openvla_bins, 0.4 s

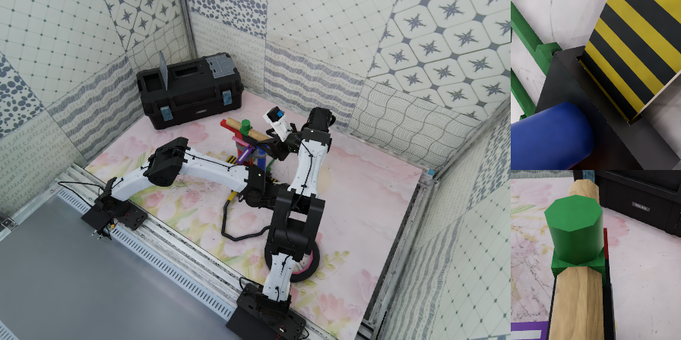R 30 -96 925, -76 -18 62, 55 -68 48, 49. L 4 43 1076, 4 -22 98, -2 98 22, 0. Camera 964, 0 -55 -84

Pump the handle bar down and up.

128 128 128 129 128 128 141 128 128 128 128 128 128 0
